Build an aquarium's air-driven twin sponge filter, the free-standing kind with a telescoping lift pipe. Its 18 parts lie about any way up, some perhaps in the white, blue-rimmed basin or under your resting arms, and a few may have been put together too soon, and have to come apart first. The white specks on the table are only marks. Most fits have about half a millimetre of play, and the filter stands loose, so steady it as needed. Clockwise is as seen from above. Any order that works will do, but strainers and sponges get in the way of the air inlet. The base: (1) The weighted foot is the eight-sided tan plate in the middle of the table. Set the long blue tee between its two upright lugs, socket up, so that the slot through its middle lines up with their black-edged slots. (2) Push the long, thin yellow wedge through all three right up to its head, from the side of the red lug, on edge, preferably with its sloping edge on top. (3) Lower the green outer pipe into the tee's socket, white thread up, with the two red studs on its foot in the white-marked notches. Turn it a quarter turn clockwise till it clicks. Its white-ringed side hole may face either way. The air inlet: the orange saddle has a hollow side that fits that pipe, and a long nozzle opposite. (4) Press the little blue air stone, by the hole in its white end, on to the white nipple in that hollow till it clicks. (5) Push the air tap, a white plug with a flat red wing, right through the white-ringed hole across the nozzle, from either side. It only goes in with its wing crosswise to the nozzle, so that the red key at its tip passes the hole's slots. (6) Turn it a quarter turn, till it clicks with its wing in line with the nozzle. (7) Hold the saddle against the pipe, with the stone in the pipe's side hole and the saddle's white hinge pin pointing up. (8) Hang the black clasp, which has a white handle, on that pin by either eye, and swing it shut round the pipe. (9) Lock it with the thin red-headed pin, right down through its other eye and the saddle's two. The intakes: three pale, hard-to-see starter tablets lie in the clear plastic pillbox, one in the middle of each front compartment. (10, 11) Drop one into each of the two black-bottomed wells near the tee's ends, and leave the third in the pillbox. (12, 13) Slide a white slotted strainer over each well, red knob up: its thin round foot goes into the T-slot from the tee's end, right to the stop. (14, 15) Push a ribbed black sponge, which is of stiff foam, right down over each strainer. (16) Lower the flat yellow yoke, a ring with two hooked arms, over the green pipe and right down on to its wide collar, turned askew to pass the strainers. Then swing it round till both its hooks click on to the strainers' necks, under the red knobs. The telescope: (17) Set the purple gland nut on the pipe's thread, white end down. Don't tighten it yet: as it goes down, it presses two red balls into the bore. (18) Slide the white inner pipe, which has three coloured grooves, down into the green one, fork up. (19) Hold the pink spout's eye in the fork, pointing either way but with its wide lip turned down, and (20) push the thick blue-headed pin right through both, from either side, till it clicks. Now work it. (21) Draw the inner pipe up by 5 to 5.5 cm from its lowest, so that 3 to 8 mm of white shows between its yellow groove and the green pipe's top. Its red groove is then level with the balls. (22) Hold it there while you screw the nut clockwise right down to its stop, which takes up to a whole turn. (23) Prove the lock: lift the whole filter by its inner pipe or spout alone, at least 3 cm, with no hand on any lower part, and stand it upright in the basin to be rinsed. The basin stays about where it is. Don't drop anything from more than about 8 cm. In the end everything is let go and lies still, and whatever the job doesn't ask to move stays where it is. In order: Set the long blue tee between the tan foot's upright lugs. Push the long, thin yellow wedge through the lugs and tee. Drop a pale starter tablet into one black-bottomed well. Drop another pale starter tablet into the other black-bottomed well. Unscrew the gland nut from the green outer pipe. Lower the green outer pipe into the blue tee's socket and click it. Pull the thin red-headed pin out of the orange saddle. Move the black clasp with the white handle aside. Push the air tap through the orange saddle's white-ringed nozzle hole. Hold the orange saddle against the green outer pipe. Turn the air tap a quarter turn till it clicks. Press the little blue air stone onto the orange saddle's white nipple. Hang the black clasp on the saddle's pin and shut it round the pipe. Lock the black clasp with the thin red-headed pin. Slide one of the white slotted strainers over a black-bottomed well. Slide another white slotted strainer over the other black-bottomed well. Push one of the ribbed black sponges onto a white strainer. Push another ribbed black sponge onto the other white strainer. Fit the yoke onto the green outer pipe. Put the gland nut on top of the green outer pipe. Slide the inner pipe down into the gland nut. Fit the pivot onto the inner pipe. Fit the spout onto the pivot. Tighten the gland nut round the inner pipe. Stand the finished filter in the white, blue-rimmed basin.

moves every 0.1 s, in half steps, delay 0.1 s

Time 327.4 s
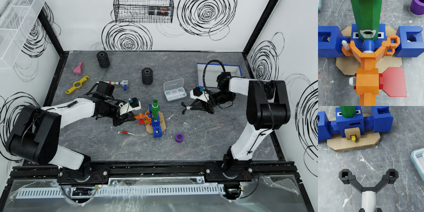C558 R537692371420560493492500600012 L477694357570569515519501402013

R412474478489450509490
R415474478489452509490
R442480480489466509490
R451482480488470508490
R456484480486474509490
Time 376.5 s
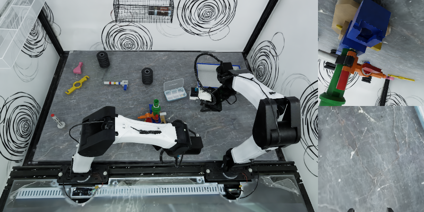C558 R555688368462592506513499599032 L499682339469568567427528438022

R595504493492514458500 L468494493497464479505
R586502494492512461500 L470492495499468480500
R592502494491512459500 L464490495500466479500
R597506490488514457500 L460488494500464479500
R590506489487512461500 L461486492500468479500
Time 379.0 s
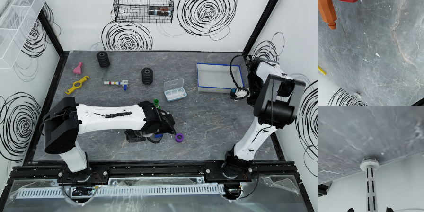C558 R623689372543588482546495589032 L472683338460583539516548414031

R532504486484500488500 L489496501502490491500
R532506486484500488500 L489494501502490491500
R525506487484500491500 L492494500503494494500
R519506490484500491500 L494494500503496494500
R514506491485500492500 L497494500
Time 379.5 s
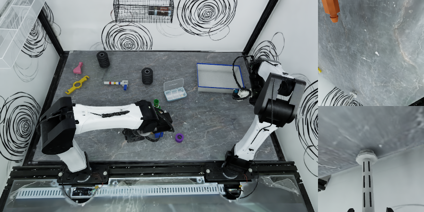C558 R626689372546586480547496588032 L470683338460584538521549415031

R512506487487500494500 L497494500
R511506485487498494500 L497494500
R509506484486498495500 L497494500
R508506485487500496500 L497496500
R505506488490500499500
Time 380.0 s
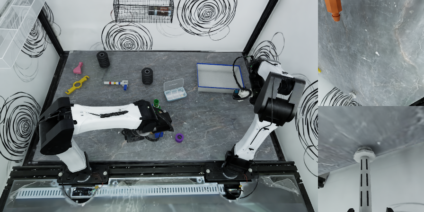C558 R627690371548585477546498589032 L470682338462584539522549416031

R502500491
R503496497
hold
hold
hold
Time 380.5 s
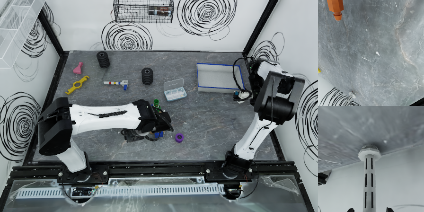C558 R628690370548584475546500589032 L470682338462584539522549416031

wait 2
L480500501501486493500
L460502502505472486500
L445500502507460480500
L445500502510456477500
L448502504510454477500
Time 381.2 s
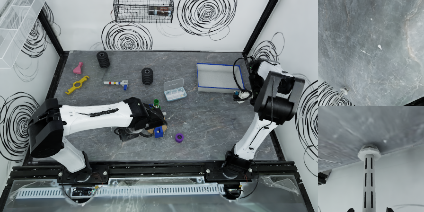C558 R628690370548584475546500589032 L461682339462586534540549422031

L448504504510454477500
L446506506510454477500
L446504506513454477500
L448504507513454477500
L448504510513456477500
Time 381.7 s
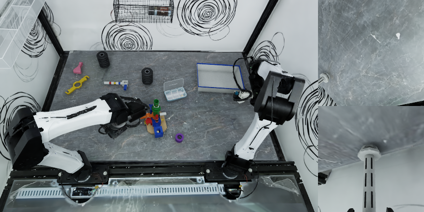C558 R628690370548584475546500589032 L448683339465589529569545444031

L447506511513456477500
L447506511514458478500
L448506513514458478500
L448506516514458478500
L446506519514460478500
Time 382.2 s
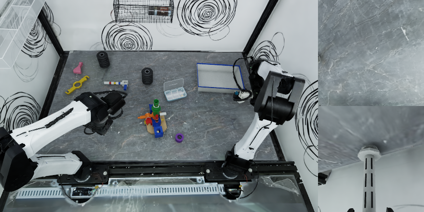C558 R628690370548584475546500589032 L434684340468591525589538474031

L447506520516462479500
L446504521516464479500
L446504524517466481500
L445504528517466481500
L445504531519468482500
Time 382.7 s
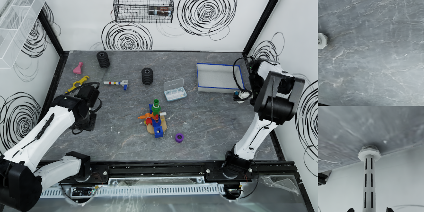C558 R628690370548584475546500589032 L420685341471593524596527510031

L441504536519470482500
L438502536522470482500
L434502538522470485500
L433504536522470487500
L435506536519472488500
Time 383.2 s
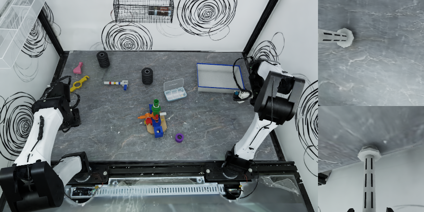C558 R628690370548584475546500589032 L405686343474593524590514542031

L441506536518476489500
L451504537516482491500
L471498536514492496500
L474494535514496499500
L472492534514494499500
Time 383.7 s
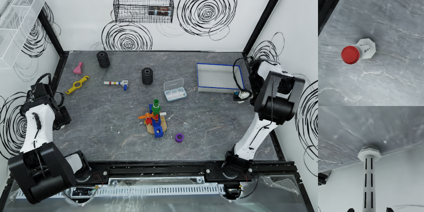C558 R628690370548584475546500589032 L396689345475594525582507557031

L468494533513492498500
L469494531511492499500
L472490534513494501500
L471486536514494502500
L469484534514494502500
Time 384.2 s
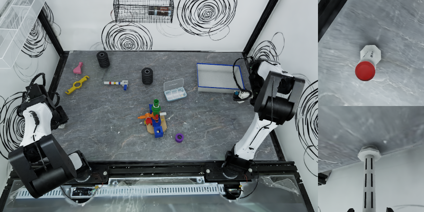C558 R628690370548584475546500589032 L392690345476594524578504563031

L469484534514494502500
L476484532511496502500
L482484532510500504500
L486484530510502504500
L486484528509502505500
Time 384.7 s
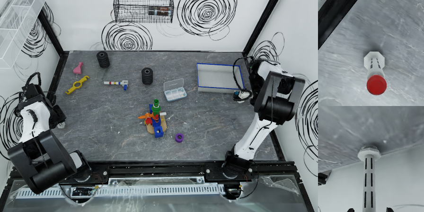C558 R628690370548584475546500589032 L390690346476594525576502566031

L487484526509502505500
L487484526509502505500
L490486523507502504500
L494490516
L498496509
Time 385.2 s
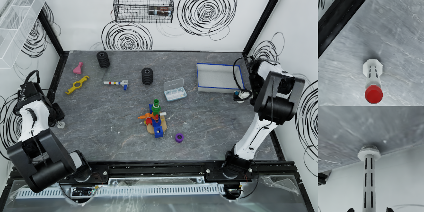C558 R628690370548584475546500589032 L389689349474592528576501565031

hold
hold
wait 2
R505512497 L499514504
R514522494 L499526510
R523536489 L496542513
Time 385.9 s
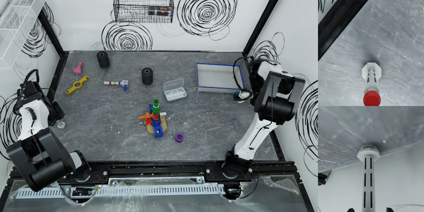C558 R629690370548584476547499588032 L388689350474592529576501565031

R524546482 L496552513
R522548485 L498554509
R514538491 L500538506
R511536494 L500530506
R508538491496496499500 L499528504
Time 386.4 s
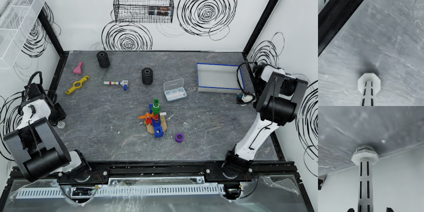C558 R633695369548584477547497588032 L387696353475592529576501565031

R506540487493496499500 L500532500
R508540485492498500500 L503534497
R505532488492498500500 L503526494
R506534487492498500500 L503526494
R503538484490498502500 L503526494
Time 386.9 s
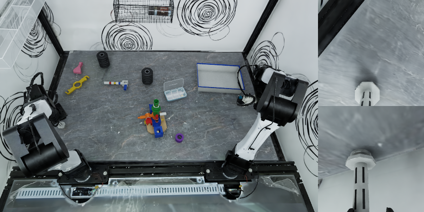C558 R635697369549584479547495588032 L386699355474592530576500565031

R505542483490498502500 L504530493
R503538484490498502500 L505526491
R501536484489498501500 L507520490
R498532485489498501500 L507516490
R496532486487498502500 L506516487
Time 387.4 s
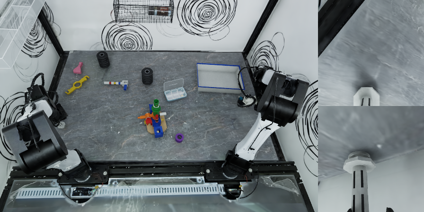C558 R636698368550584479546494588032 L385700356474592530576500565031

R498530485487498502500 L506516487
R498530485487498502500 L508518485
R496526486490500502500 L506514487
R498514490494500500500 L504508493
R500504497 L501502499
